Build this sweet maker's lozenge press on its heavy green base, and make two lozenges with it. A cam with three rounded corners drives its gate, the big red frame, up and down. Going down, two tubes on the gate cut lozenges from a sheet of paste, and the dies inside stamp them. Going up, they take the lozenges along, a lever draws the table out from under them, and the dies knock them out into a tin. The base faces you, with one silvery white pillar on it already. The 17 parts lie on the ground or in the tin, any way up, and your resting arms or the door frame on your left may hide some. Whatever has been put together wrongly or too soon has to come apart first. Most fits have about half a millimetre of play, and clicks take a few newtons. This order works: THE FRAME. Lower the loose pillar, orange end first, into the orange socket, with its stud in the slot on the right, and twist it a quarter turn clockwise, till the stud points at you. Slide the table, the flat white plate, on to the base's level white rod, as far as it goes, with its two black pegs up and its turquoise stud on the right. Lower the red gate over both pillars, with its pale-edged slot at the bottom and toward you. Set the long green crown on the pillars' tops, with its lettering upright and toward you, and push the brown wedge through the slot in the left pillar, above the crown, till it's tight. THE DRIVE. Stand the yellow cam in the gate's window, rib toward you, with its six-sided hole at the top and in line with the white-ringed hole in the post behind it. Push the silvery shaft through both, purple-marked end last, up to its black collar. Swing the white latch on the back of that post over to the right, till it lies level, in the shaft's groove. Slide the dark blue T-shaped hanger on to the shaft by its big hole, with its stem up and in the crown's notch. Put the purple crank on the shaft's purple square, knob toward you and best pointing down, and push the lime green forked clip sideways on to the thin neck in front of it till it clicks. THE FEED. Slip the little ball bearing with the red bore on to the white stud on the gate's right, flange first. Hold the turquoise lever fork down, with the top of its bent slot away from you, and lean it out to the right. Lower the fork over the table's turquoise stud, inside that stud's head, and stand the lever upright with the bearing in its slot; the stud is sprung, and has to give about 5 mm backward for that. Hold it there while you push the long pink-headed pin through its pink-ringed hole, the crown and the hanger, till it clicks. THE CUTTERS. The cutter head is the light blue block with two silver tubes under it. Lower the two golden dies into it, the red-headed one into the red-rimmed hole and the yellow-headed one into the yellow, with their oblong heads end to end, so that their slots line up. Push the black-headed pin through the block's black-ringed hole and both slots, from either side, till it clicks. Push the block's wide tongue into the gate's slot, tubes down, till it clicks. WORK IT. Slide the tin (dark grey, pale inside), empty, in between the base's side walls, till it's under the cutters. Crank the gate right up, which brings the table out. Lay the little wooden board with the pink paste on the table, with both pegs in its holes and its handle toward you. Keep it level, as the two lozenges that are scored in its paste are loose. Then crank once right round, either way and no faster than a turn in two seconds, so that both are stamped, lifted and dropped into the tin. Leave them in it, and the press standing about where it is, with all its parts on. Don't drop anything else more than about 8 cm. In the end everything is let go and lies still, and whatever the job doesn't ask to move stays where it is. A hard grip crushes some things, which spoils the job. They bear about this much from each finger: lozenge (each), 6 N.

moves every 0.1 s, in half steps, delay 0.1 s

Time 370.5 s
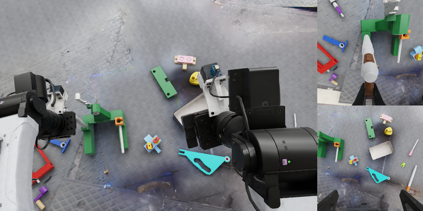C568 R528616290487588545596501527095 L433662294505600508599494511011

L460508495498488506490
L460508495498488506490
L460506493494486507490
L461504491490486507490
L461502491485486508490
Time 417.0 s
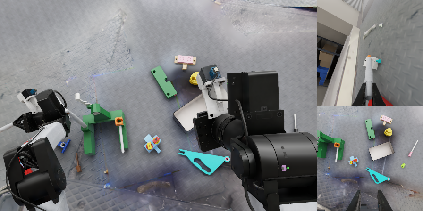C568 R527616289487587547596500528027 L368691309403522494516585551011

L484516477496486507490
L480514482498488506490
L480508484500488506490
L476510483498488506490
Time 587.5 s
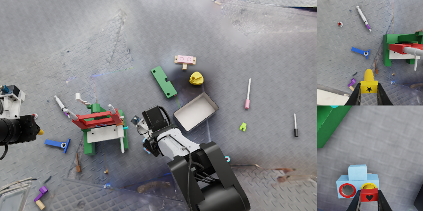C568 R497706296484597517564498577026 L410653293498596527599498514025

R500452500
R498448506
R498448508
R498450506
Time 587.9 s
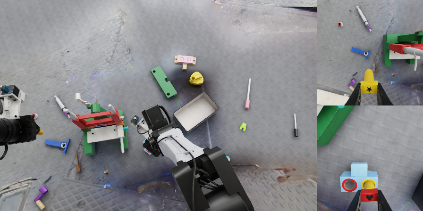C568 R498703295485598515564498577026 L410653293498596527599498514025

R499448504
R499444502
R496448499
R495454496
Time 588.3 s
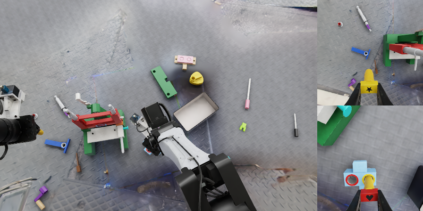C568 R498698295484598516564498577026 L410653293498596527599498514025

R487466486
R483474480
R481478480
R490482485
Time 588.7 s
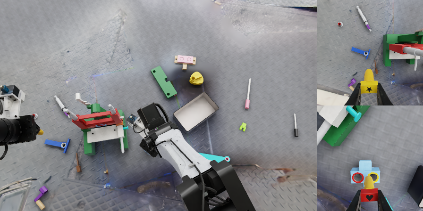C568 R495695293484597516563498578026 L410653293498596527599498514025

R498488485
R500494485
R496494484
R494494486
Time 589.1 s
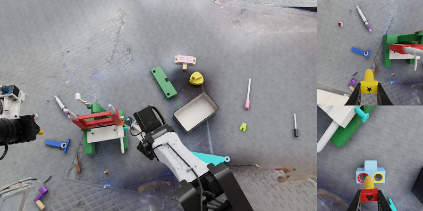C568 R493696291484598515563498577026 L410653293498596527599498514025

R493494490
R496492493
R499488498
R500486500
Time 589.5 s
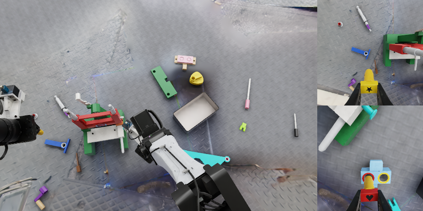C568 R492697289485598515563498577026 L410653293498596527599498514025

R501486502
R502486501
R502486501
R502488501
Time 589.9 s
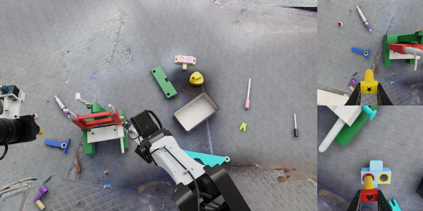C568 R492696289485598516564498577026 L410653293498596527599498514025

R500492500
hold
hold
hold
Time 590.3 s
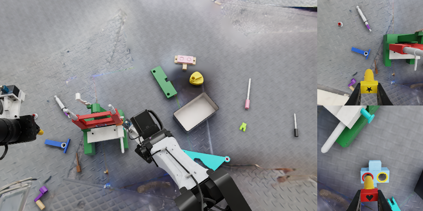C568 R492695289484597517564497577026 L410653293498596527599498514025

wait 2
R501502496
R502504494
R502506494
R501504496499500498490
R500504500
R499504502
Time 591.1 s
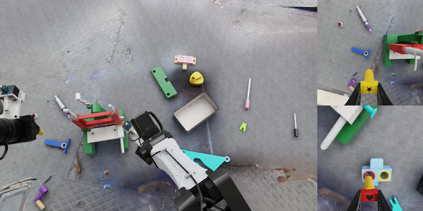C568 R492696288485598516564497577025 L410653293498596527599498514025

R499504502
R499504502
R499504502
R499504502
R499504502
R499504502
R499504502
R499504502
R499504502
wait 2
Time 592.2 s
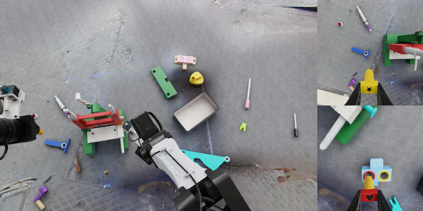C568 R492696288485598516564497577025 L410653293498596527599498514025

hold
R499498504
R496498505
R497498503
R496498505
R496494505
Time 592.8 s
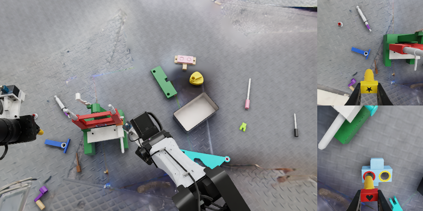C568 R492697288486598516564497577025 L410653293498596527599498514025

R496494505
R496494505
R496496505
R499496504
hold
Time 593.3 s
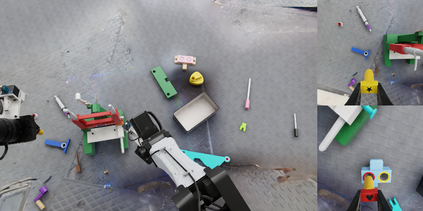C568 R492697288485598516564497577025 L410653293498596527599498514025

hold
R501502498
R501506498
R501508498
R501510498
R500510500
R500510500
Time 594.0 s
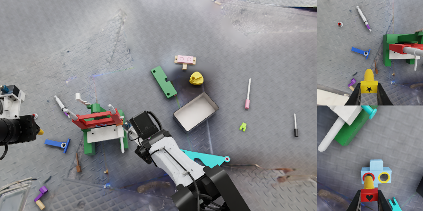C568 R492697289485598516564497577025 L410653293498596527599498514025

R500514500
R500518500
R501520498
R503522497
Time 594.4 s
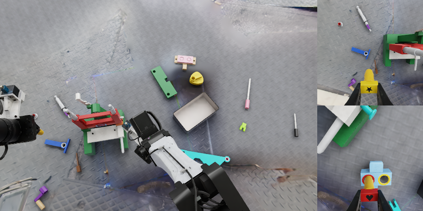C568 R492698289485597516564497577025 L410653293498596527599498514025

R504528493
R507534491
R511540484
R513538485
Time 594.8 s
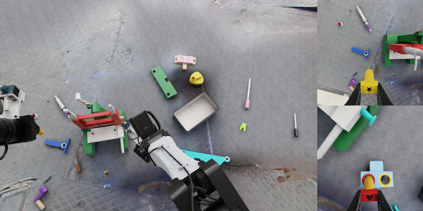C568 R490700290484597518564497577025 L410653293498596527599498514025

R510534486
R510540486
R510546486
R510546486
R510546486
R510546486
R510546486
R510546486
R510546486
R510546486
R510546486
R510546486
R510546486
R510546486
R510546486
R510546486
R510546486
R500500500500500500490
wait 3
R502500499
hold
R505498497
R505496495
R507496496
R508498494
R510498493
R511498491
R511498491
R511498491
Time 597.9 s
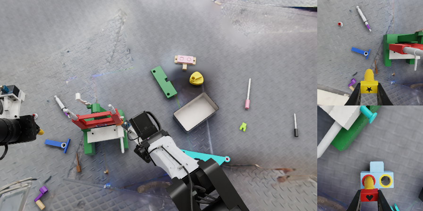C568 R491700290484597517564497577025 L410653293498596527599498514025

R509496492
R508496494
R504494495
R502494501
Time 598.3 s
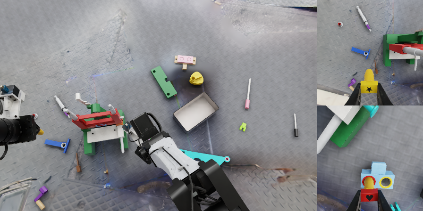C568 R492700289485597517564497577025 L410653293498596527599498514025

hold
hold
hold
hold
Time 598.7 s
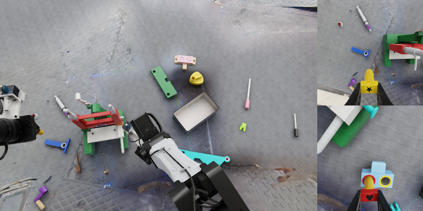C568 R492700289484597517564497577025 L410653293498596527599498514025

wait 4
R498502499
R498504499500502500490
R501506498
R501508498500506500490
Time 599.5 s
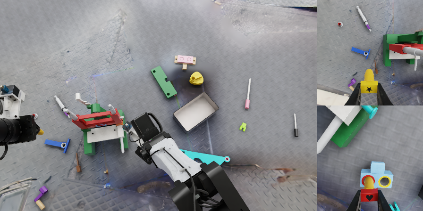C568 R492700289484597518564496577025 L410653293498596527599498514025

R501510498498506499490
R500510500498508499490
R500510500498508499490
R500512500498508499490
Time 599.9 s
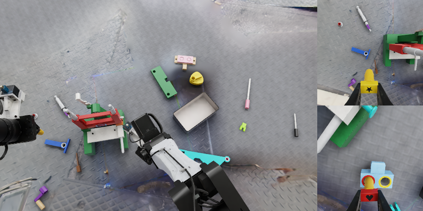C568 R492700289484597518564496576025 L410653293498596527599498514025

R501514498498508499490
R501516498499508498490
R501518496499508498490
R503520497499508498490
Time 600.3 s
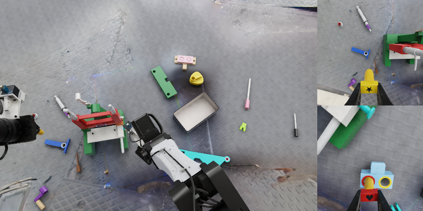C568 R492700289483597519566497575025 L410653293498596527599498514025

R503520497497510497490
R503520497497510497490
R503520497497508497490
R503518497497506497490
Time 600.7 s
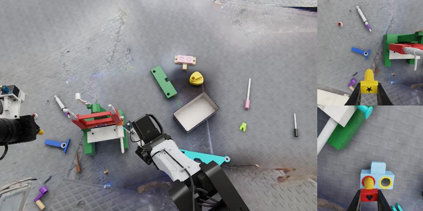C568 R492701289483597520568497573025 L410653293498596527599498514025

R503518497497506497490
R503518497497504497490
R503518497497504497490
R504514495497504497490
